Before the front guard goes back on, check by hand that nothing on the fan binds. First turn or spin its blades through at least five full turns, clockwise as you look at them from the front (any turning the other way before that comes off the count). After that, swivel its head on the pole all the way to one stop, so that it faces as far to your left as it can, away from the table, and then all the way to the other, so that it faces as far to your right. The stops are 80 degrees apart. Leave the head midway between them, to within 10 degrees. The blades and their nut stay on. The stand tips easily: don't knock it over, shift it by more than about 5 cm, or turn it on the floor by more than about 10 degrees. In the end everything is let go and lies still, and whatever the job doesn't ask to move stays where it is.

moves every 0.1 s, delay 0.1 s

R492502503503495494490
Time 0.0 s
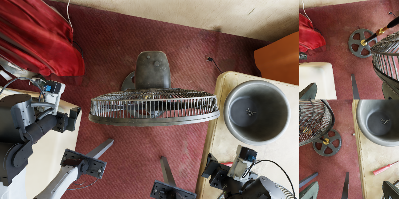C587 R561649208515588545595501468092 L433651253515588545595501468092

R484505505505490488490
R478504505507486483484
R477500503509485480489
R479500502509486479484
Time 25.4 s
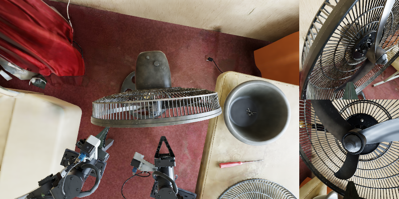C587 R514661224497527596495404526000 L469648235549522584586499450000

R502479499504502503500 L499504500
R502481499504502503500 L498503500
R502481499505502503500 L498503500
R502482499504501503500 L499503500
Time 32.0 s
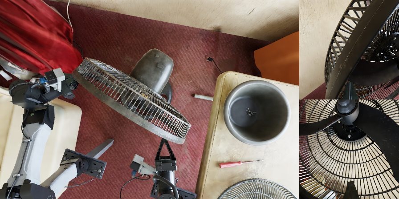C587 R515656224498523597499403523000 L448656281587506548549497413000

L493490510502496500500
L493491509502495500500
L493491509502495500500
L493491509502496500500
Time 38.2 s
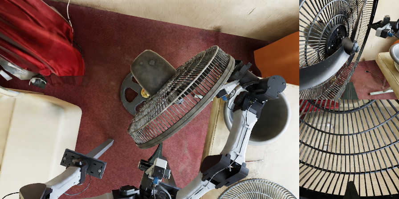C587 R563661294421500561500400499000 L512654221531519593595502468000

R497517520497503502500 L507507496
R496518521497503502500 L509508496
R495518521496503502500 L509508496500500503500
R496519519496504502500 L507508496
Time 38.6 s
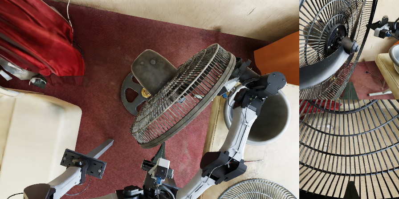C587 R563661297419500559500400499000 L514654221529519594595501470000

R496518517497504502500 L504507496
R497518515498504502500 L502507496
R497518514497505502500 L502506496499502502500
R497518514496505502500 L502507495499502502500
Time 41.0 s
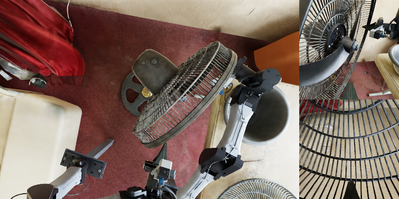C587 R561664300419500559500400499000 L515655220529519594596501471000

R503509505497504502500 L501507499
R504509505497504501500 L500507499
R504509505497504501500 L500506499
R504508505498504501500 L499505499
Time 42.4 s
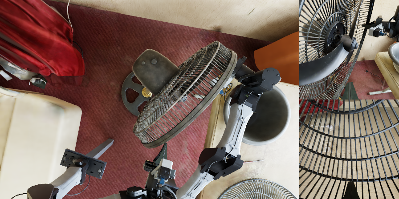C587 R561664300419500559501400500000 L515656220529520593595502470000

R504507505498503501500
R504507504498503501500
R504507504499503501500
R504507505498503501500
R506505497498505501500 L494499500500501500500
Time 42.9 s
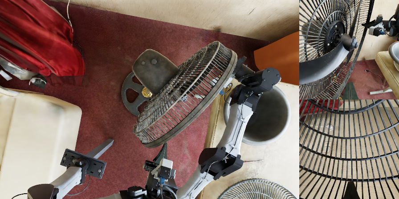C587 R561664300419500559500400500000 L515656220529520593595503470000

R509503489498507501500 L488498501500503500500
R512498479498508501500 L482495503499504499500
R513477466502506498500 L478485506499505497500
R512457457506506496500 L476481509499505496500
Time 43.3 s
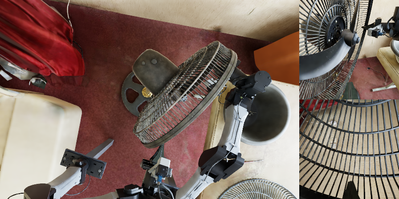C587 R562675300425502566505401509000 L512659220532522592594506466000

R516451452508506494500 L475484511499506497500
R516458450507506495500 L473487511499506499500
R513467450506505495500 L472488509499506499500
R508474449504504496500 L470486508499506499500
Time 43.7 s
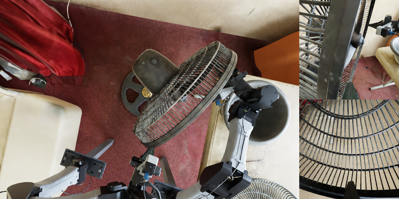C587 R565666289431502573504400507000 L505657222538523590592504460000

R505475448504504496500 L466484510500505498500
R502472446505504495500 L463483512500504497500
R501472445505504495500 L462484513500504498500
R499474445505504495514 L463485514500504499500
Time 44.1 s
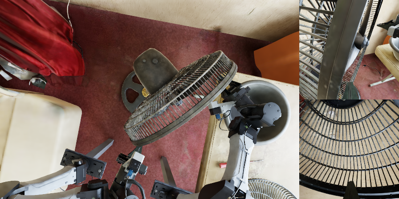C587 R566664276437504578505400509000 L495655224544524587589503454000

R497476445505504495506 L464486515500504499500
R495479445504504495523 L465487516501504498500
R493480446504504495519 L466488517501504498500
R491480447504504495540 L468490517502503499500
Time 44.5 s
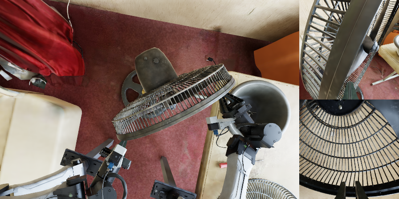C587 R565660263444505583504400508021 L483652229546525585588502452000

R489483449503503495537 L471490516502503499500
R489486453502503496540 L476491515502504499500
R488487457502503495526 L478491514502505498500
R488489460502502496520 L482492512502506498500
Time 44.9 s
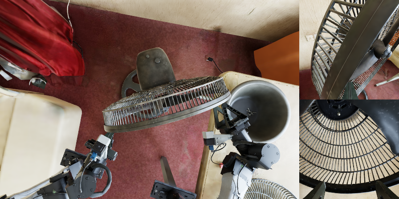C587 R562657250450507586503400509078 L472651236545524586588502453000

R488489463503502495509 L485493511502507498500
R492491472503500496500 L495492493500507500500
R495493480503498497500 L502490476498507501500
R497496485503498498500 L505482465495507502524
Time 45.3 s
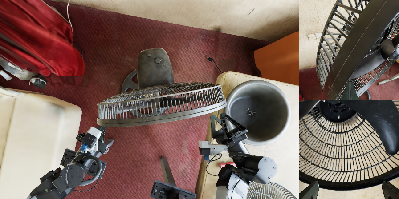C587 R559655243454508589500400509091 L468654239547529584587504450000

R496497486502497498500 L500465468495502498524
R496497486502497498500 L496460482498497493515
R496494486503497498500 L495463487497495493540
R496493486503497498500 L495473488494495497540
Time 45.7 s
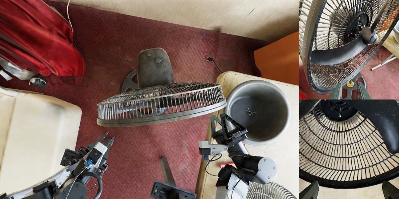C587 R560655243455509589500400510091 L469651227552539576581507441033

R496494486503497498500 L497471487493496496519
R495494486503496498500 L497471492496495492500
R495493486503496498500 L497473494496495492529
R495494486503496498500 L496476494496496493529
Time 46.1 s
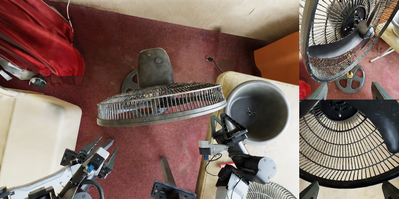C587 R560655243456509589500400510091 L469648222549548573580508441070

R495493486503496498500 L498476494496496494514
R495494486503496498500 L498477494497497494500
R495493486503496498500 L499477495497497493500
R495494486503496498500 L498478495497497493500
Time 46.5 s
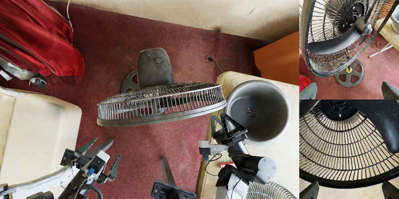C587 R560655243456509589500400510091 L469647219547554570580507440091

R495493486503496498500 L498479496497497494500
R495493486503496498500 L498481498499497493500
R495493486503496498500 L498482501500496492500
R495494486503496499500 L497483502501497493500
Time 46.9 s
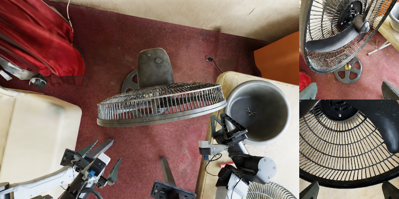C587 R560655243456509589500400510091 L470645217547556568580506440091

R495493486503496498500 L496483502501497493500
R494495488502496499500 L497484502501497493500
R494495489502496499500 L497484502501497493500
R494495489502496499500 L497484502501497493500
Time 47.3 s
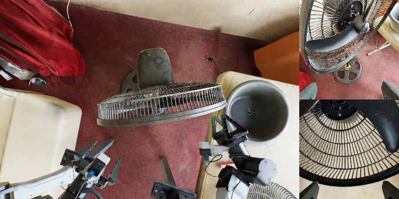C587 R560655242456509590500400509091 L470645217547556568580505440091

R494495489502496499500 L497484502501497494500
R494496489502496499500 L497484502501498494500
R494496489502496499500 L497484503501498494500
R494496489502496499500 L496483503501498493500
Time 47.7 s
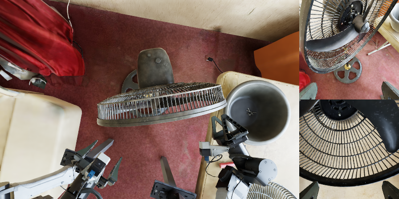C587 R560655242456509590499400509091 L470645217547557568580505441091

R494496489502496499500 L497483502501498493500
R494496490502496499500 L497484501501498493500
R494497492502496500500 L498484502501498493500
R495499495501496500500 L497484502501498493500
R497500496 L497484503501498494500
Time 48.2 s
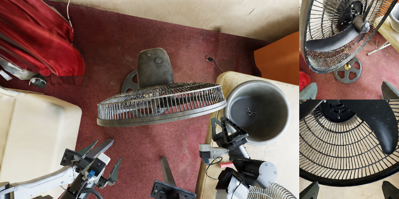C587 R560654241455508589498400508091 L470645217547557568580505441091

R498499497 L497484502501498494500
R498499497 L497484502501498493500
R498499497 L497484502501498493500
R499499497 L497484502501498493500
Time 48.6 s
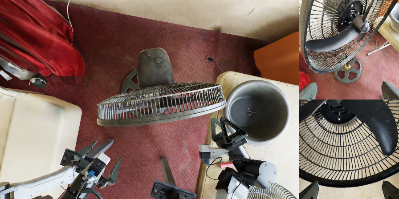C587 R559654240454507588498400508091 L470645217547557568580505441091

R499499498 L497484502501498494500
R499499498 L497484502501498494500
R498499498 L497484502501498493500
R498499498 L497484502501498493500
R498499498 L497484503501498493500
R498499498 L497485503501498494500
R498499498 L497485502501498494500
R499499498 L498485501501498494500
R499499498 L497484502501498494500
L496484503501498493500
L497484503501498493500
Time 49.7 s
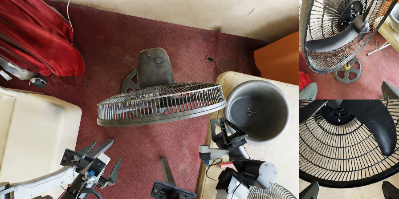C587 R559654240453507588498400507091 L470645217547557568580505441091

L497485502501498494500
L498485502501498494500
L498485502501498494500
L497484502501498493500
L497484502501498493500
L497484502501498493500
L497485502501498494500
L497485502501498494500
L498487502501498495500
L498488502501498495500
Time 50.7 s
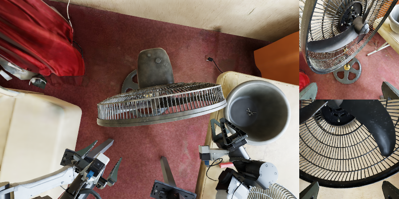C587 R559654240453507588498400507091 L470644217547556568580504441091

L497488502501498495500
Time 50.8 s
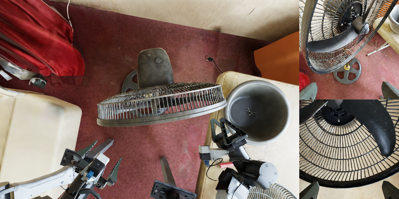C587 R559654240453507588498400507091 L470644217547556568580504441091

done
